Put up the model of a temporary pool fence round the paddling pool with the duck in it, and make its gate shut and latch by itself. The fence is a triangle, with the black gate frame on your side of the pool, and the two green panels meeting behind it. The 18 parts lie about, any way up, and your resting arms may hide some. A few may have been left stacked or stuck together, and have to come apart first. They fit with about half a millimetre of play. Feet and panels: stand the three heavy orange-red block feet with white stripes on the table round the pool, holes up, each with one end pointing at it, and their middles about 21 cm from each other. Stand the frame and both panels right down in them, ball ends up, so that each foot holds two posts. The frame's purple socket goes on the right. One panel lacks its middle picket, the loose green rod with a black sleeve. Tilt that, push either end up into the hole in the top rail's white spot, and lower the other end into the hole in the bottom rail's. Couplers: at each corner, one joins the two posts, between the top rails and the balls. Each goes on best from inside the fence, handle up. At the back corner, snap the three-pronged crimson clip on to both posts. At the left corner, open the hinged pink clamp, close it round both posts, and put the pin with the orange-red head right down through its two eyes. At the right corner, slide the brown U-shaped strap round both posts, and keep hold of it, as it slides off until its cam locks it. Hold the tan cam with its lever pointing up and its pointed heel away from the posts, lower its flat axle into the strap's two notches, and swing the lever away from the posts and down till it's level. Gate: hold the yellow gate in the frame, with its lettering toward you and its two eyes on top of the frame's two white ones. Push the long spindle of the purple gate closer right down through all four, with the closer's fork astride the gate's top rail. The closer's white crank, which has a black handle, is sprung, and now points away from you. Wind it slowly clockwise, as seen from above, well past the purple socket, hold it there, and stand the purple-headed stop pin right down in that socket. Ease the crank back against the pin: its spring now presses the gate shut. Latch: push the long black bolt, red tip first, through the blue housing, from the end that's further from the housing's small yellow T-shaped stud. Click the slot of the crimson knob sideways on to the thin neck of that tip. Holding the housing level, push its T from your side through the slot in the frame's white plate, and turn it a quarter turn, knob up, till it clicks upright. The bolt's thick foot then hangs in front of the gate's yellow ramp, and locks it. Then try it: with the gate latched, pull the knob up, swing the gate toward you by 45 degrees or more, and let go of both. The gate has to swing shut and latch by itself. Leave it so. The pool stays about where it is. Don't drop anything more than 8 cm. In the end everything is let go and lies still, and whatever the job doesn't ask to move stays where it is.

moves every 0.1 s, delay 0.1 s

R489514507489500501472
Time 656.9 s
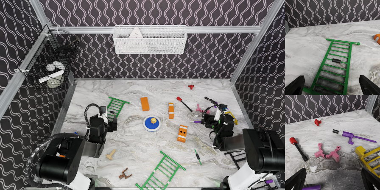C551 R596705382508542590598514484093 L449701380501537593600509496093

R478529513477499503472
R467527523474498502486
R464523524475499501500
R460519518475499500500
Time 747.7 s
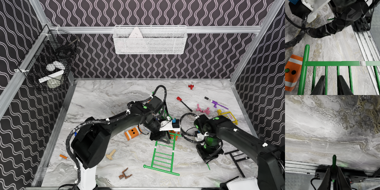C551 R572706317505597477598499520011 L530690337566570472482479404024

R502499495 L473445532473465503490
R502498496 L469450530469463504490
R501498498 L466459524465461506490
L466466519463461507490
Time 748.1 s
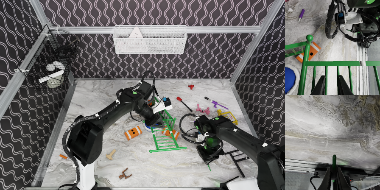C551 R573706316506597475598499520011 L522678350569570481519457412024

L467476511461461508490
L468481507459461508490
L468484504458460508490
L468484504459460508490
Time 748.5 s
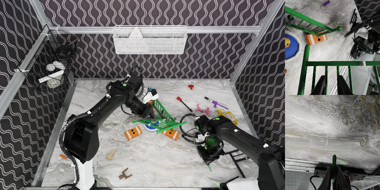C551 R573706315506597475598499520011 L511675357567572483559434454024

L469484503459460508490
L470483503459460507490
L470483501459460507490
L470485500458459508490
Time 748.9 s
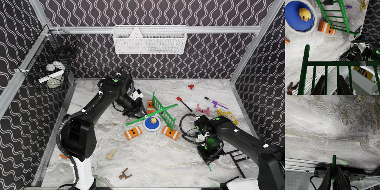C551 R573706315506597475598499520011 L501674360566573482575435508024

L470486498458459508490
L471487498458459508490
L471489497457460509490
L472489497457460509490
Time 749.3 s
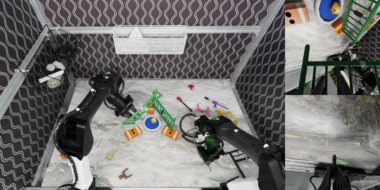C551 R573706315506597475598499520011 L491673360565573480568457560024

L476499507463466509490
L479509515468472508490
L495530526475485507490
L508547531480495507490
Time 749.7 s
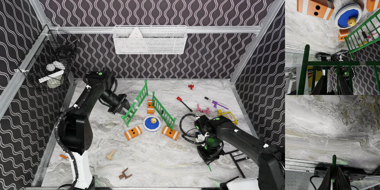C551 R573706315506597475598499520011 L484677366565572476549485586024

L514550526485502505490
L514545517489504504490
L512527506493504503490
L508515504496503502490
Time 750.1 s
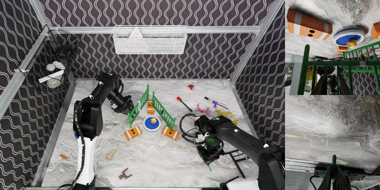C551 R573706315506597475598499520011 L489695374561571465551499586024

L503504501498502501490
hold
L498498497
L498497497
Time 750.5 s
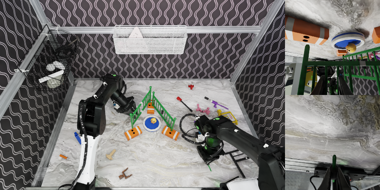C551 R573706315506597475598499520011 L490697375560571464552499585024

L498497497
L498498497
L499499497
L499500498
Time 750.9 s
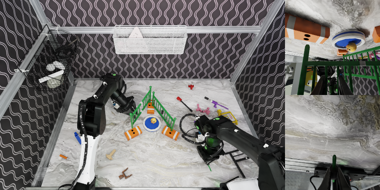C551 R573706315506597475598499520011 L490696375560571463552500585024

hold
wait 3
L499504500
L500508501500500500490
L500511501
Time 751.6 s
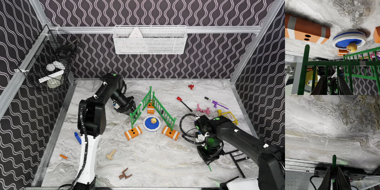C551 R573706315506597475598499520011 L490696375559571463553501585024

L500513501
L500513501
L500513503
L501512505
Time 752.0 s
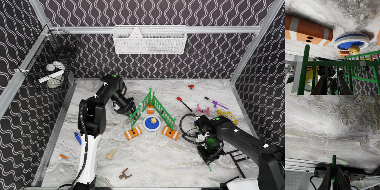C551 R573706315506597475598499520011 L490698373559571461553503585024

L501513505
L501514505
L501514504502500500490
L501513504
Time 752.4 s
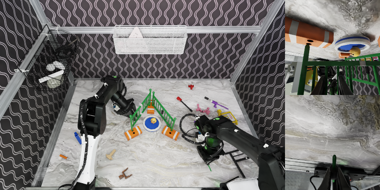C551 R573706316506597475598499520011 L490700373559571461553503585024

L501511504
L501510504
L500509504
L500509504
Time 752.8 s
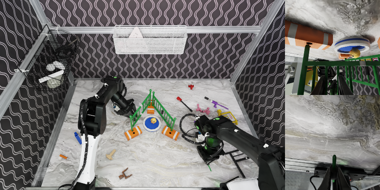C551 R573706316506597475598499520011 L490701374559571461553503585024

L500508503
L501508503
L500507503
L499506502
L499504501
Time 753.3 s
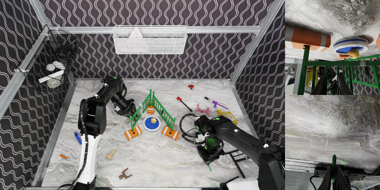C551 R573706316506597475598499520011 L490702374560571462554500584024

L499504500
L499504501
L499504501
L499503501
L499504501
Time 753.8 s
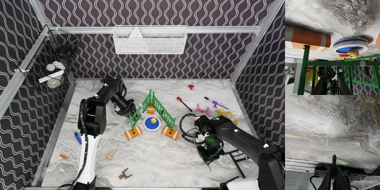C551 R573706316506597475598499520011 L490702374560570462553500585024

L499504501
L499503501
L499503501
L499503501
L499503501
L499503501
L499503501
L499503501
L498500502
L496496503499498503490
L495497503499498503490
L495498504499498503490
L498500503
L501501502
L502497501502501500490
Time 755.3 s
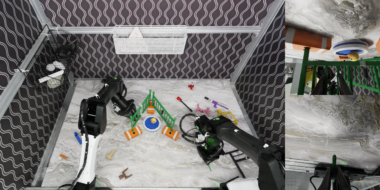C551 R573706316506597475598499520011 L490704375558572462552504585024

L502493500
L500491498
L497489496501501498490
L496489499
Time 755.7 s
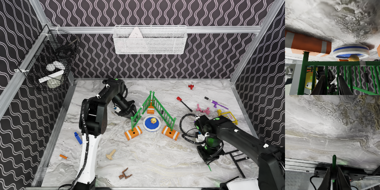C551 R573706316506597475598499520011 L490705375558572462552504585024

L496487502502501498490
L498489500
L500490499
L500491498
L500490499
L500490499
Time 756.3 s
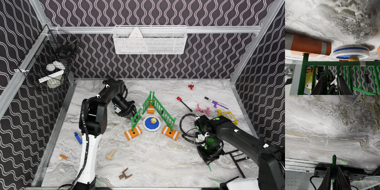C551 R573706316506597475598499520011 L490706375558572462552504586024

L500489499
L500488499
L500488499
L500488499
L500489499
L500489499
L500489499
L500489499
L500489499
L500490499
L500491499
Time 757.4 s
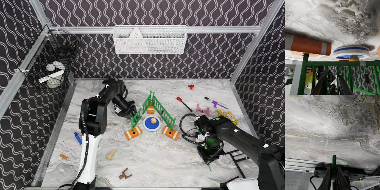C551 R573706316506597475598499520011 L490705374558572462552503585024

L501496499
hold
L501504500
L501504500
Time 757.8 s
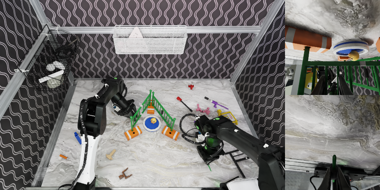C551 R573706316506597475598499520011 L490702374558572463553501585024

L501504500
L501504500
L501504500
L501504500
L501504500
L501504500
L500508502
L499511503
L498513503
L498514503
L498516502
L498518502
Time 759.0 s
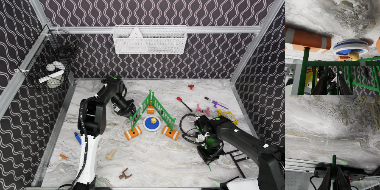C551 R573706316506597475598499520011 L490703374559571463552501585024

L497519501499500501490
L497517501
L497515501
L497513501
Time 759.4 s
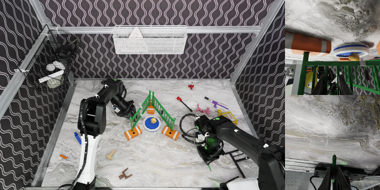C551 R573706316506597475598499520011 L490705374560571463552501585024

L497512501
L498512501
L497510501
L498507501
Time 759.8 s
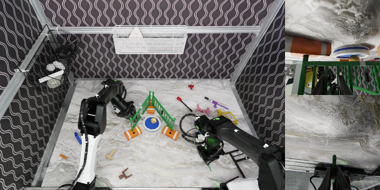C551 R573706316506597475598499520011 L490707374560571462552502585024

L498503500
L498502500
L498502500
L498502500
L498502500
L498502500
L498502500
L499502500
L499502500
L499502500
L499501500
L499501500
L499502500
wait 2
L499500501500500501514
L500498501500500500508
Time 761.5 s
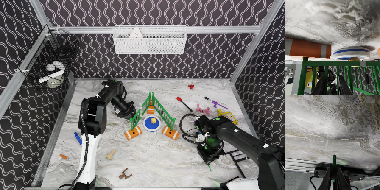C551 R573706316506597475598499520011 L490707374560571462553502585025

L501497501500500500505
L505493502500499497500
L506492502500499496500
L507492502500499495500
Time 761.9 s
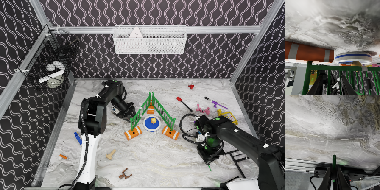C551 R573706316506597475598499520011 L488709374556574462553504585032

L507492502500499495500
L507491502500499495500
L507492502500499495500
L507492502500499495500
L505493502500499496500
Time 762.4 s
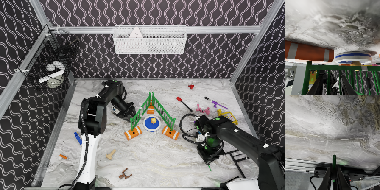C551 R573706316506597475598499520011 L488709374557573462553503585032

L504494502
L502496501
hold
hold
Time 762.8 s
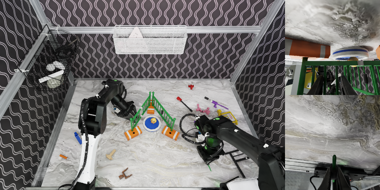C551 R573706316506597475598499520011 L490707375559571463552501585032

hold
hold
hold
hold
